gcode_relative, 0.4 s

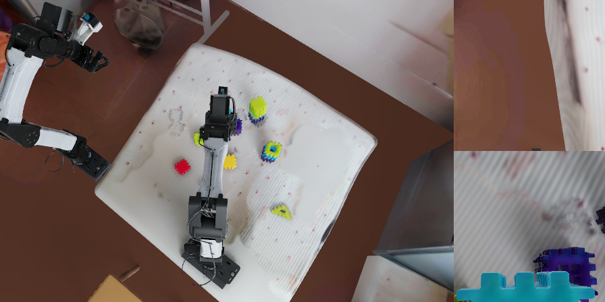R 394 -65 162, 48 28 -83, 51 -86 1, 50. L 274 352 315, 48 0 -87, 0 -100 0, 94. Camera 30 -353 1234, 25 18 -95, 60 -80 0

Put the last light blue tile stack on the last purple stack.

T1 G91 G1 X11.6 Y-27.8 Z-7.4 A-0.1 B0.1 C1.4 S31.8
T2 G91 G1 X0.0 Y0.0 Z0.0 A0.0 B0.0 C0.0 S94.6
